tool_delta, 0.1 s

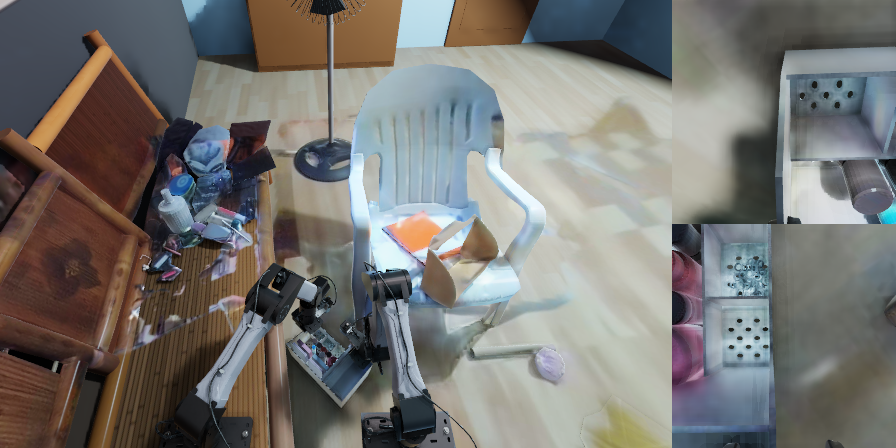R 77 1113 380, -30 91 29, 69 -1 72, 40. L -104 1136 463, -9 99 -9, 71 0 -70, 3. Camera 1222, 0 76 65, 100 0 0

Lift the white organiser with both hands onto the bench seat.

R500500500500500500495 L500500500500500500497
